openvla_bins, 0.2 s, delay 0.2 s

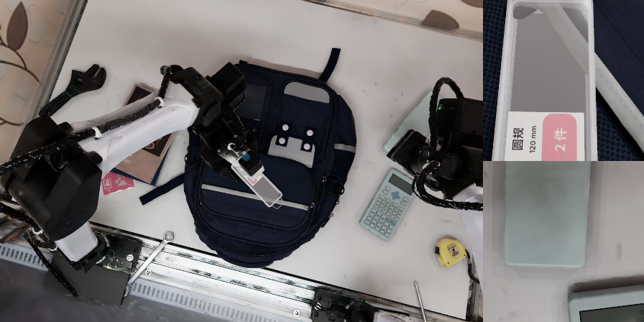R 357 -6 646, 24 -7 97, 77 62 -15, 64. L 3 16 673, 47 65 60, -73 67 -15, 57. Camera 749, 0 -17 -99

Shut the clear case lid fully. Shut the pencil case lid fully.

127 128 129 128 128 129 178 128 128 128 127 128 128 159
